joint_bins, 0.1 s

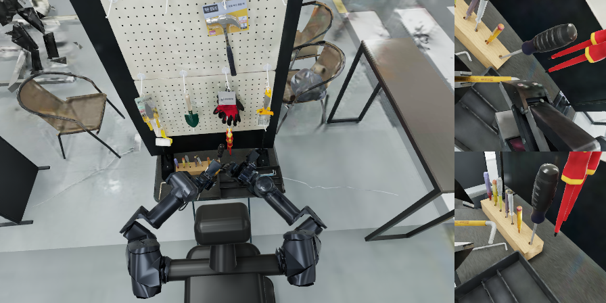R joints -25 -23 37 -96 -118 14 -56, 522 -22 230, 51 47 -72, -40 -61 -69, 38. L joints -31 25 -43 -109 39 72 15, 504 40 205, 60 -30 -74, -64 -73 -22, 7. Camera -159 -25 1448, 55 -1 -84, -6 -100 -3

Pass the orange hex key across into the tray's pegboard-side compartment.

128 128 128 128 128 128 128 92 128 126 129 126 129 131 130 0
